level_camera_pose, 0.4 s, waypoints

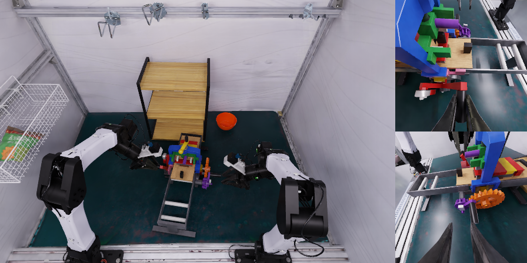R 110 746 401, -86 51 5, 16 16 97, 32. L -174 741 455, 71 69 -14, -15 -4 -99, 16. Camera 873, 0 75 66, 100 0 0
R527686350414551505516516597032 L457685364571569486485496401016

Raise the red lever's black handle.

R527686350414551505516516597034 L458682377572569489485500401014
